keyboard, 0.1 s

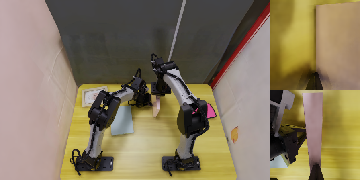R 132 825 444, -5 100 -3, 100 5 -3, 0. L 100 954 449, 67 74 -5, 74 -67 -1, 0. Camera 966, 0 86 51, 100 0 0

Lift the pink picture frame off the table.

R> a1 r2
